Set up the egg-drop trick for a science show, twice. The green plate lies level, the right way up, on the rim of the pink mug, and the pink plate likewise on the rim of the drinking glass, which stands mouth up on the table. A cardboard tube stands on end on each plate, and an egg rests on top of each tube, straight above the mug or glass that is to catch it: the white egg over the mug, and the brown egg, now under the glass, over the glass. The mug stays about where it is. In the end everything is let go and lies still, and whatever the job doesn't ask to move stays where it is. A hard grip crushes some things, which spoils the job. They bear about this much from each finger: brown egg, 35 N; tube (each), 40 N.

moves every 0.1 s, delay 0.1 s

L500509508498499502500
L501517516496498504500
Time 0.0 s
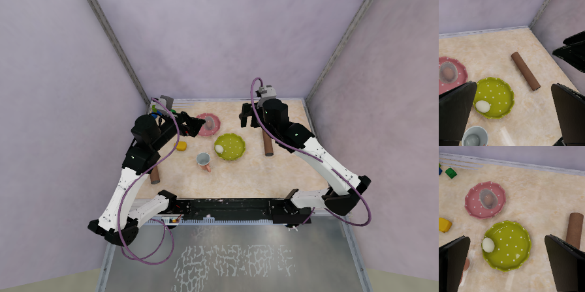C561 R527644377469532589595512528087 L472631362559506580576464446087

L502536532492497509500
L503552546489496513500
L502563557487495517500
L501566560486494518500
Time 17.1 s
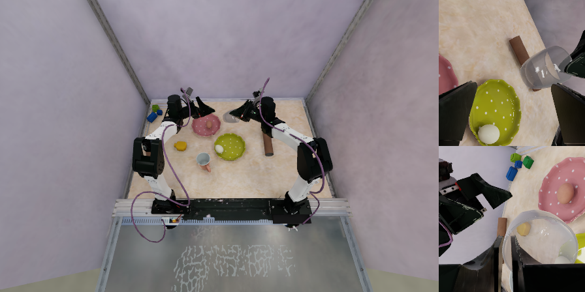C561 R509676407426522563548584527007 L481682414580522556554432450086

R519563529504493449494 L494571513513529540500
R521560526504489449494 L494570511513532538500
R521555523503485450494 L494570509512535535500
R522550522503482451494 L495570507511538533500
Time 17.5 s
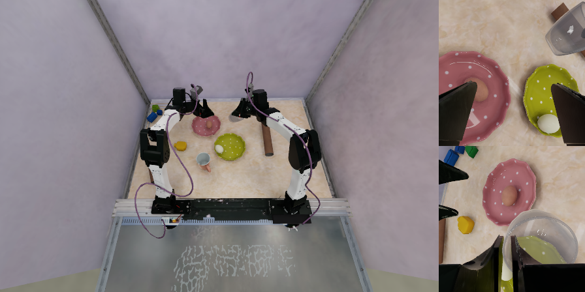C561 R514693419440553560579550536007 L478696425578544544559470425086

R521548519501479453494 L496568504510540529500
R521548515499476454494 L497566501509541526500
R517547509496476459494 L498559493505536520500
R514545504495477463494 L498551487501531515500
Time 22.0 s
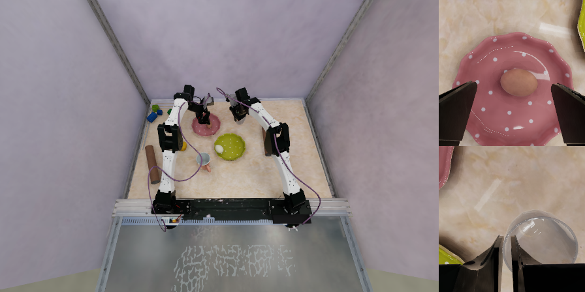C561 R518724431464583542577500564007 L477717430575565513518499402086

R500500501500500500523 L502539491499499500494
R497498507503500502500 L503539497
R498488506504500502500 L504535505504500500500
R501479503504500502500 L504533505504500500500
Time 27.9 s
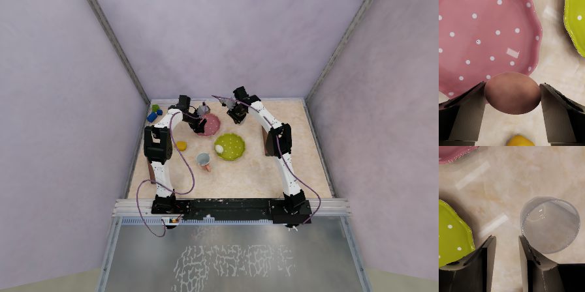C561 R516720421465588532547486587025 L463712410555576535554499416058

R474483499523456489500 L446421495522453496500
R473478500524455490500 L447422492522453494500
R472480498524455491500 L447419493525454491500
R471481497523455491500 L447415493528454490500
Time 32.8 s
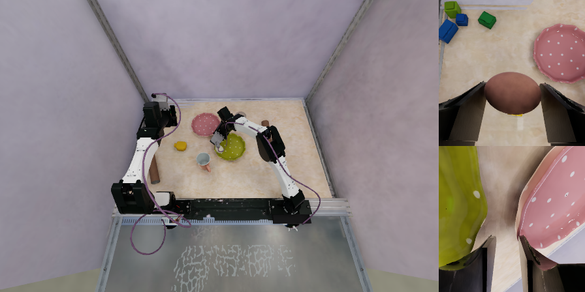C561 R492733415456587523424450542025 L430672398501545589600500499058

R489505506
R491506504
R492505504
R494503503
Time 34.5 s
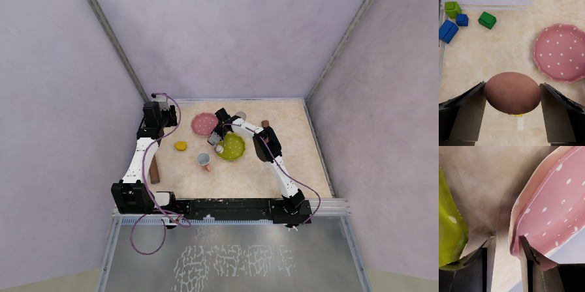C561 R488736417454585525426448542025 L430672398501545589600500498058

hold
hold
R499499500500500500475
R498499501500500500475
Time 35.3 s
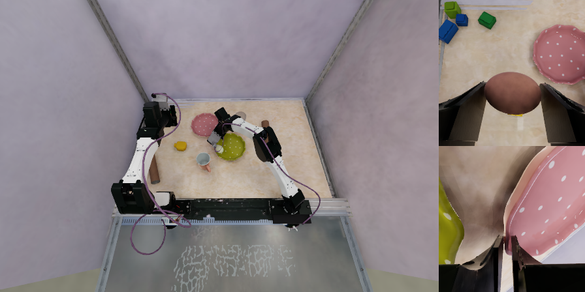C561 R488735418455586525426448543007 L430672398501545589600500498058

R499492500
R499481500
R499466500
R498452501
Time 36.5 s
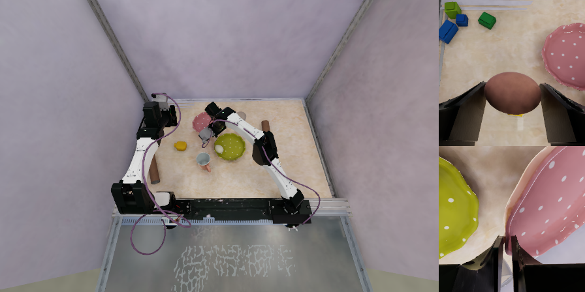C561 R490717406475593526439464571007 L430672398501545589600500498058

R566429508513552503494
R569433516517552504494
R566445524520550505494
R564458527521547504494
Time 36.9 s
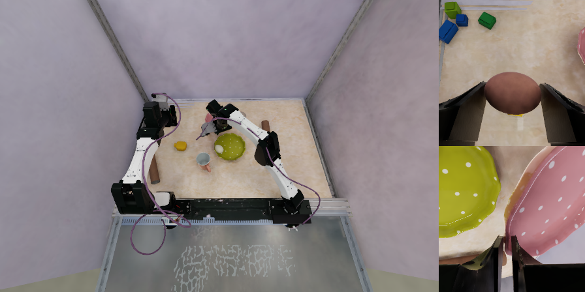C561 R507708405495593535477464591007 L430672398501545589600500498058

R551472524519538503494
R537480522518528503494
R522482520518518504494
R513482519518511505494
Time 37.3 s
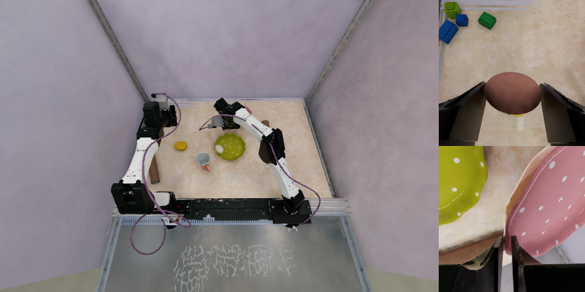C561 R520712408509591539503460592007 L430672398501545589600500498058

R509484515516507505494
R508488513513506504494
R507486512512505503494
R507483510510504502494
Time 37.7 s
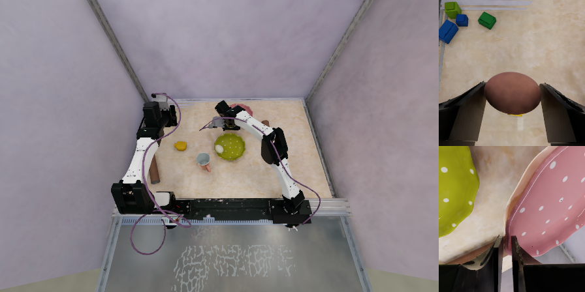C561 R520715410508589545506454589007 L430672398501545589600500498058

R508481507508504502494
R508479506507503502494
R508479506507503502494
R507479505507503502494
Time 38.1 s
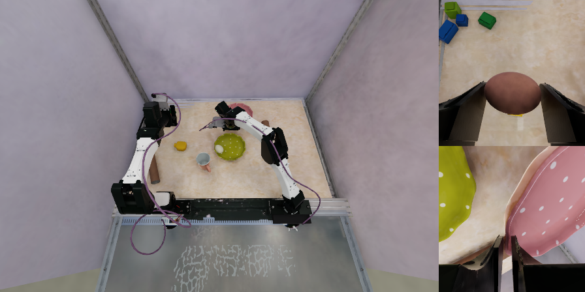C561 R520715410508588546507453588007 L430672398501545589600500498058

R507480506507503502494
R506480507507503502494
R503481508507502502494
R500483509507502501494
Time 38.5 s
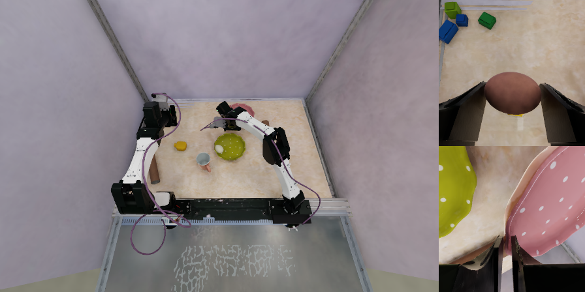C561 R522714410508588546509453588007 L430672398501545589600500498058

R498486508506501501494
R498491506504500500494
R498496504
R498497503
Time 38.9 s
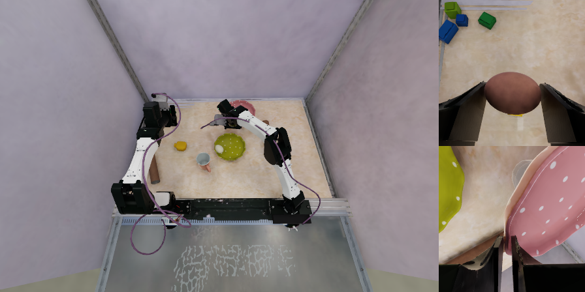C561 R523711411508586550510449586007 L430672398501545589600500498058

R498497502
R498497502
R498498502
R499498502
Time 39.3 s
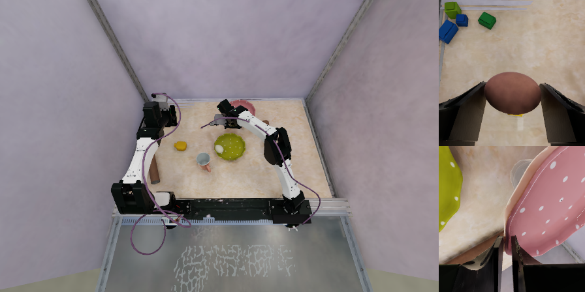C561 R522710412508586551510449585007 L430672398501545589600500498058

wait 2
R500502499
hold
R503507499
R505511498
R506513498
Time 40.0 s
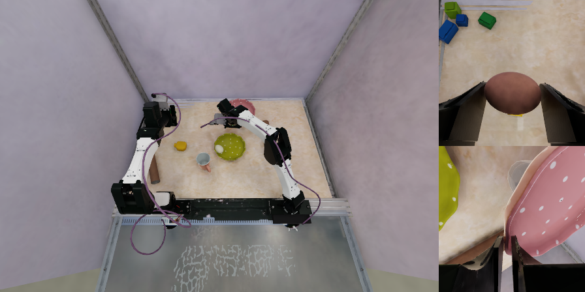C561 R522710412507585552510448585007 L430672398501545589600500498058

R507515495
R507514496
R507511497
R506508497
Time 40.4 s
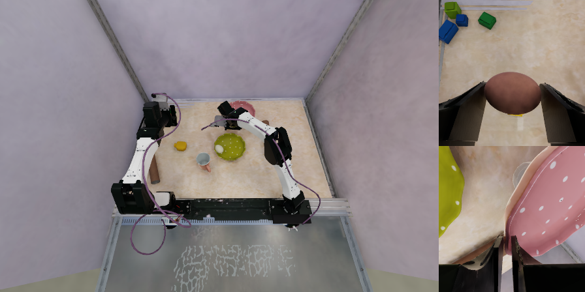C561 R523714412508586551509448585007 L430672398501545589600500498058

R505509497
R504510497
R503510497
R503508497
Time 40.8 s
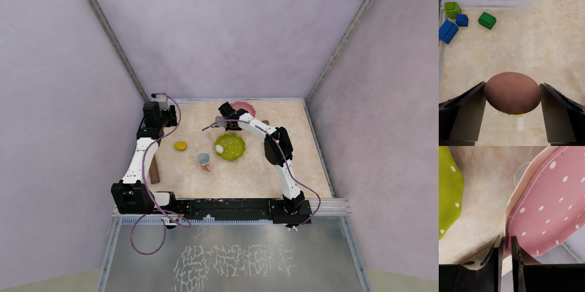C561 R524715412508585552510448585007 L430672398501545589600500498058

R504507496
R504506496
R504506495
R504505495
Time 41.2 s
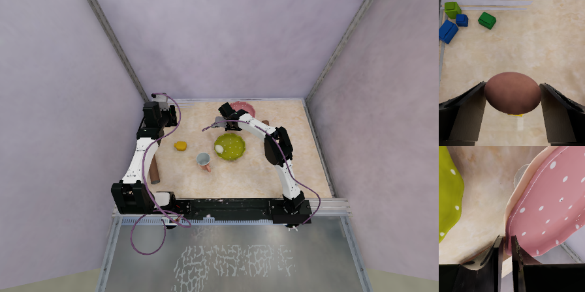C561 R524716412508585552510447584007 L430672398501545589600500498058

R503504496
R502504497
R501504497
R501504498
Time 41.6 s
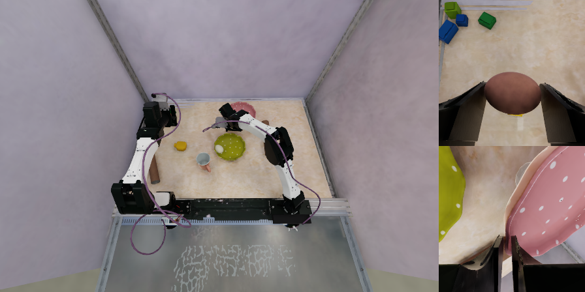C561 R524716411508585552510447584007 L430672398501545589600500498058

R501504498
R501503498
R501503498
R501503498
R500503498
R500503498
R500503498
R500503498
R500503498
R500503498
R501503498
R500503498
R500503498
R500503498
R500503498
R500503498
R500503498499500500540
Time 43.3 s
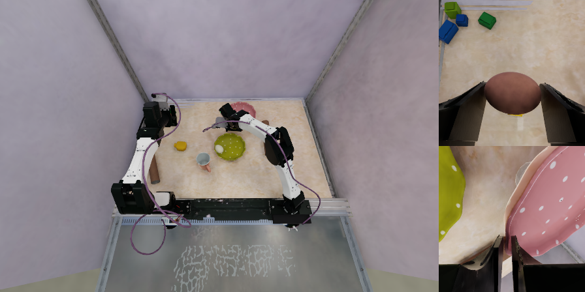C561 R524716411508585552510447584007 L430672398501545589600500498058

R500502498499500500540
R500503498499500500540
R500502498499500500540
R500502498499500500539
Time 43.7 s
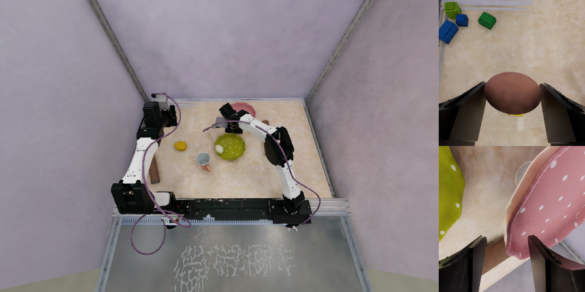C561 R524716411508585552510447584059 L430672398501545589600500498058

R500502498499500500526
R500502498
R500502498
R500502498
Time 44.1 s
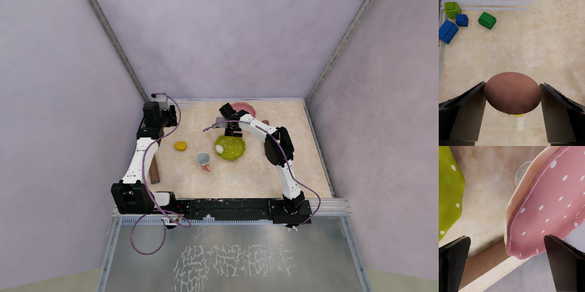C561 R525716411508585552510447585085 L430672398501545589600500498058

R500502499
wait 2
R499492494
R498482489
R500471484499501501500
R502461481500503502500
R509469482497512506500
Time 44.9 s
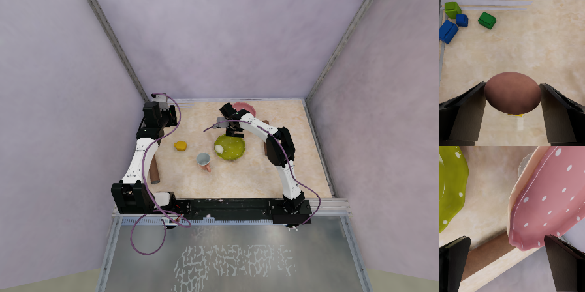C561 R527712408510586550510450586085 L430672398501545589600500498058

R515480485494520510500
R524494489491529514500
R533506489488535515500
R540512490487539515500
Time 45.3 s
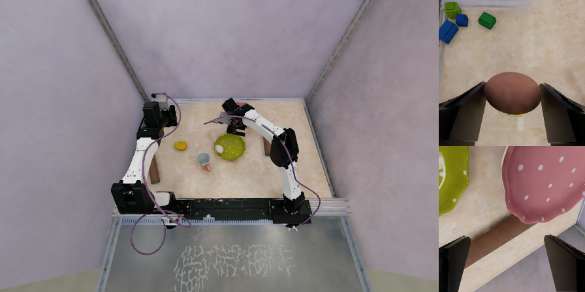C561 R532707404510590543532456584085 L430672398501545589600500498058

R538516489486541515500
R533519488486541515500
R530522488485540515500
R529525488485540514500
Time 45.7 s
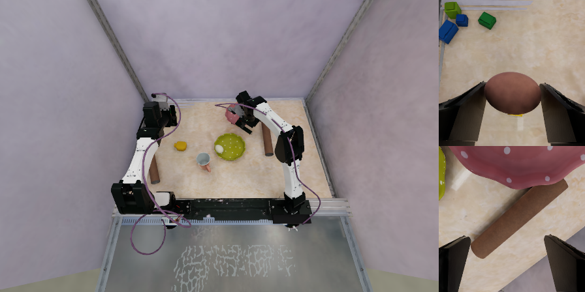C561 R546707402511595530568471567085 L430672398501545589600500498058

R529527488484541513500
R528527488484541512500
R527525490484541512500
R526524490485540512500
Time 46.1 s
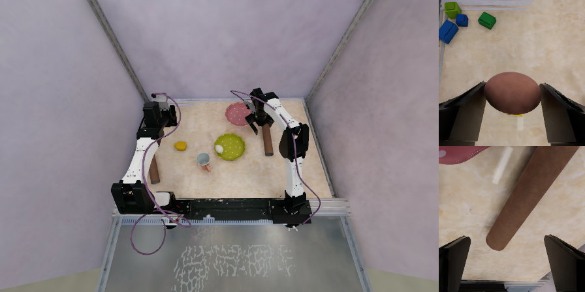C561 R558711400508599514592487537085 L430672398501545589600500498058

R524522490485539511500
R517520491487531509500
R510518493489524507500
R501515496492515505500
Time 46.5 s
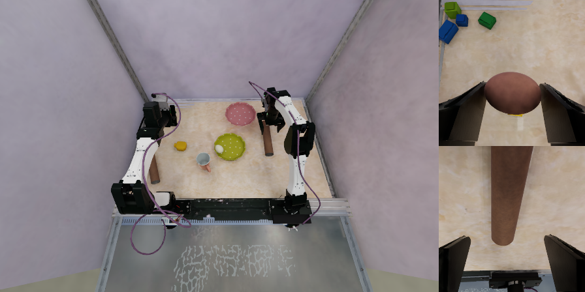C561 R568714397503600503600497504085 L430672398501545589600500498058

R496513497494508503500
R494513499495504502500
R495513499495502501500
R496513500495501501500
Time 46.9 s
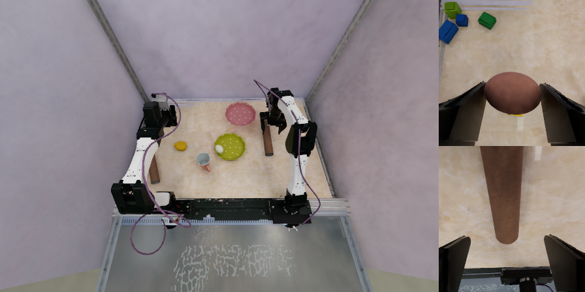C561 R568714397501600502600499498085 L430672398501545589600500498058

R496513500495501500500
R497512500496501500500
R498507498497500500500
R498501499
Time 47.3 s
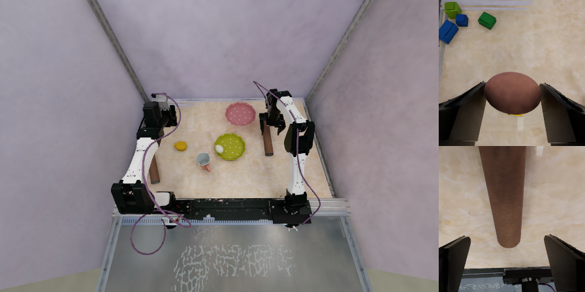C561 R567717397501600499600499497085 L430672398501545589600500498058

R498498500
R499498501
hold
hold
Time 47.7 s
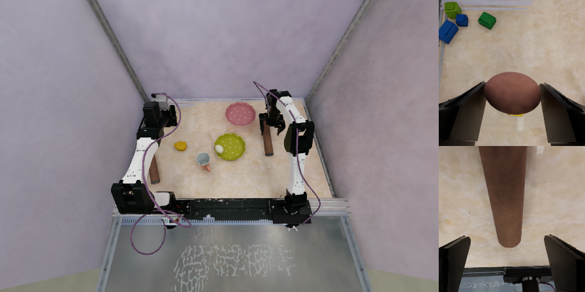C561 R567717397500600498600500497085 L430672398501545589600500498058

hold
R499508498
R498517495
R499528493
R499532493
R499520501505500501500
R499514507507500501500
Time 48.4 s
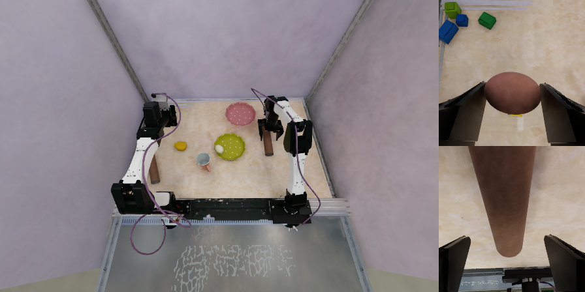C561 R567727392501600491600499498085 L430672398501545589600500498058

R499510510508500501500
R499510508507500501500
R500510505505500501500
R500508504505500500500
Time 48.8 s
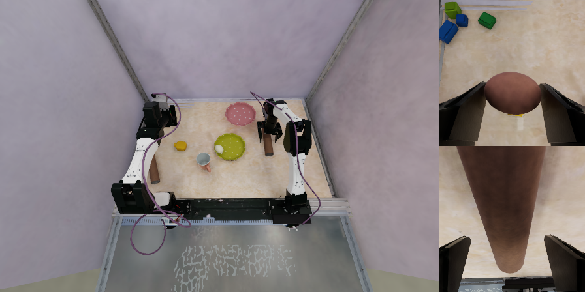C561 R567732393501600494600499498085 L430672398501545589600500498058

R500507504504500500500
R500508503503500500500
R500505502503500500500
R501508501
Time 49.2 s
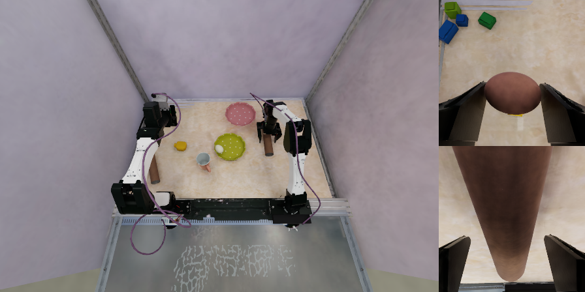C561 R566734394500600496600499498085 L430672398501545589600500498058

R501510499
R501509500
R501506501
R501505501
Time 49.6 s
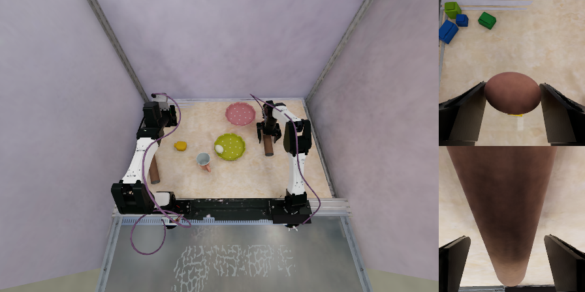C561 R566735394500600497600500498085 L430672398501545589600500498058

R501505499
R501504499
R501504499
R501503499
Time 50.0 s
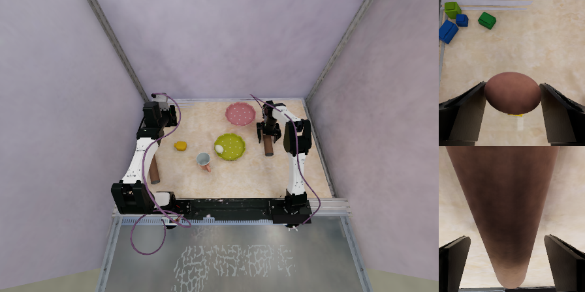C561 R566736394500600497600500498085 L430672398501545589600500498058

hold
hold
R500498501
R500497501
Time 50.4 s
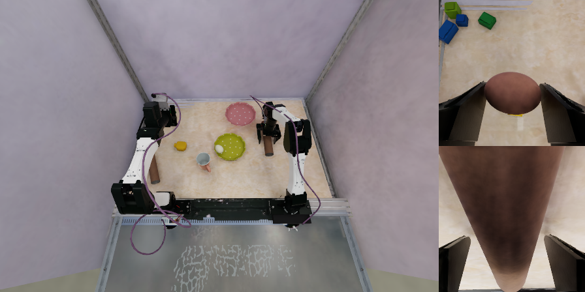C561 R566737394500600497600500498085 L430672398501545589600500498058

R500497500
R500497500
R500497500
R500497500
R500497500
R500497500
R500497500
R500497500
R500497500
R500497500
R500498500
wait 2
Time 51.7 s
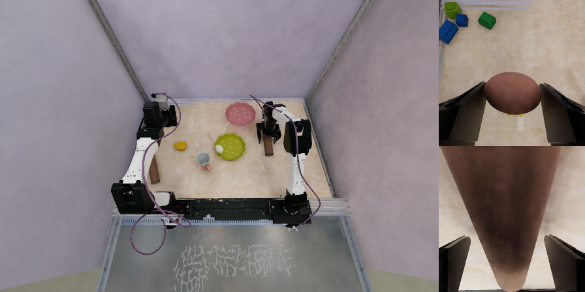C561 R566737394500600498600500498085 L430672398501545589600500498058

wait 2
R500500499500500500494
R500500499500500500494
R500500499500500500487
R500500500500500500487
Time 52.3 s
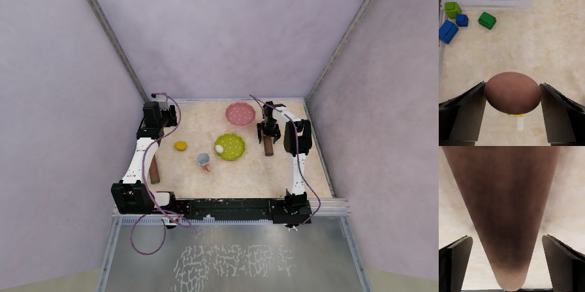C561 R566737394500600498600500498078 L430672398501545589600500498058

R500500500500500500487
R500500500500500500487
R500500500500500500487
R500500500500500500487
